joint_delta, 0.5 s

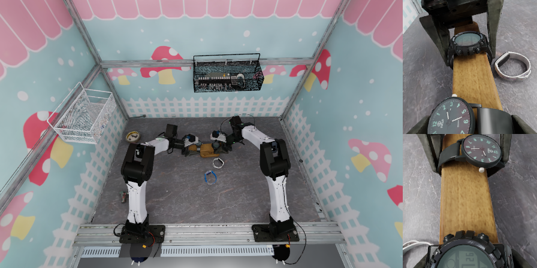R joints 16 131 104 -48 -46 -69, 436 -54 67, -3 74 -67, 100 3 -2, 70. L joints -14 123 80 -10 60 63, 430 54 80, 9 -91 -40, -98 0 -20, 74. Camera -112 34 888, 62 0 -78, -1 -100 0

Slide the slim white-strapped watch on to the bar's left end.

R503467441572513564490 L505553603365526593489
